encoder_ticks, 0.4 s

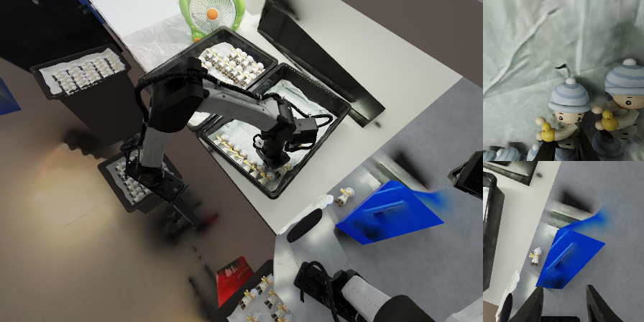R joints -13 77 99 -85 -7 -11, 272 -352 314, 46 1 -89, 0 -100 -1, 43. L joints -51 117 84 -58 0 -23, 237 19 33, 0 1 -100, -47 -88 -1, 21. Camera -84 -76 715, 37 23 -90, 53 -85 0
1897,2925,3180,1077,1970,1919,43,1466,3384,3005,1393,2046,1784,21

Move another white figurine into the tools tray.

1897,2925,3180,1077,1970,1919,42,1486,3369,3138,1219,2053,1822,0
